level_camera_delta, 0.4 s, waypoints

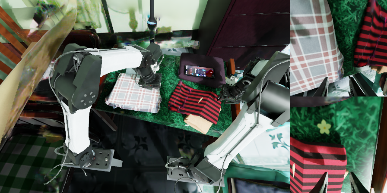R 368 633 318, -16 99 3, 93 16 -33, 37. L 20 578 369, 29 96 -1, 92 -28 -26, 37. Camera 686, -5 87 49, 100 5 0

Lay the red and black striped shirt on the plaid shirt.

R504497501501498498501 L574548455495496517501
